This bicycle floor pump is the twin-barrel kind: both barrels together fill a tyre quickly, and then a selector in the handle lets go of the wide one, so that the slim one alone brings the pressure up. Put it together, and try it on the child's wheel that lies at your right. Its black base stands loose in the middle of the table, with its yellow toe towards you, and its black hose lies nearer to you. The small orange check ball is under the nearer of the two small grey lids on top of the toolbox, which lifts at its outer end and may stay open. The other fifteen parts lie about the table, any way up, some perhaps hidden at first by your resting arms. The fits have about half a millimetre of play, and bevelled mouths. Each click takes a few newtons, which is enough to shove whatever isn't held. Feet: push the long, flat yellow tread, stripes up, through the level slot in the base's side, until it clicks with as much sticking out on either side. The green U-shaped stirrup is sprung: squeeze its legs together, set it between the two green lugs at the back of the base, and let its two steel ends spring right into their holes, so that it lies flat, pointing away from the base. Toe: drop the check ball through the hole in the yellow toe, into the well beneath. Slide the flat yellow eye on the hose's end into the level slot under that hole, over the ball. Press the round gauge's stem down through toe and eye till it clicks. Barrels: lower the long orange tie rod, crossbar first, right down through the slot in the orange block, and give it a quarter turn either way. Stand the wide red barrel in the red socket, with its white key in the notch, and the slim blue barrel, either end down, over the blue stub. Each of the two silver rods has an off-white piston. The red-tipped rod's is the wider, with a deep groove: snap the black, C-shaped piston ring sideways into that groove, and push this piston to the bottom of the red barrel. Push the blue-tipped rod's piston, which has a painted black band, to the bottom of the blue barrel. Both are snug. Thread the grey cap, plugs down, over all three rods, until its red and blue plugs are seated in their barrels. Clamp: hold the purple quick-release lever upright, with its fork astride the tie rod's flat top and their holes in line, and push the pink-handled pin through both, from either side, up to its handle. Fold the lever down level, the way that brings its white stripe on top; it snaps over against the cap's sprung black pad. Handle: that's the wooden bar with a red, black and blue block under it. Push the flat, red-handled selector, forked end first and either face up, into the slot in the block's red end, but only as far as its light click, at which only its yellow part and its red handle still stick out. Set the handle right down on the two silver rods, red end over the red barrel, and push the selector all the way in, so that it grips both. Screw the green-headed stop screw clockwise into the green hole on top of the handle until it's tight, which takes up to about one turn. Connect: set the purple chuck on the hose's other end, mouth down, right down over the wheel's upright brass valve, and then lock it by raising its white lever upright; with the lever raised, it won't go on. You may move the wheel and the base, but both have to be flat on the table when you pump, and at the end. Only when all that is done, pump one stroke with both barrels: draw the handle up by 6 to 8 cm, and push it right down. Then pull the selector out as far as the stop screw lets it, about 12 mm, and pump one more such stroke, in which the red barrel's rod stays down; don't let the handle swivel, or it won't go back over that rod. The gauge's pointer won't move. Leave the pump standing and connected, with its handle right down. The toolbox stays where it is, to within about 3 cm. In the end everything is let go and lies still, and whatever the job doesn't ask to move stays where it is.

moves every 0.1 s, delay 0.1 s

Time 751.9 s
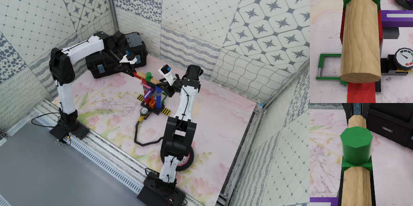C557 R505680399425542551555498583024 L474687420567561458446501416020

R513539495483508495490 L496505505501499503490
R513539495483507495490 L496505505501499503490
R511539495484507495490 L498503502500499501525
R508538495484506495490 L500500499500500499525
R508538496484506495490 L501499498500500499521
R507537496485506495490 L506496493499502497500
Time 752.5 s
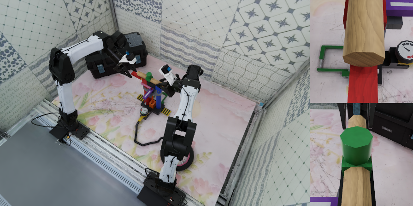C557 R506680399425542551555498583024 L472689423565565461448501415043

R508538496485506495490 L495490498498502496500
R508538496485506495490 L484484505498502496500
R508538496485506495490 L486483504498503495500
R508538496485506495490 L486484488502501497500
R508538496485506495490 L487490467504501501500
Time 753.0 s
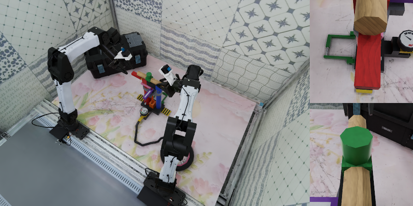C557 R506680399425542551555498583024 L465686427566566464451502413043

R508538496485506495490 L486490458506500503500
R508537496485506495490 L489484458510498502500
R508538496485506495490 L492487460511495503500
R508538496485506495490 L493495460510494504500
R508538496485506495490 L500502460510492505460
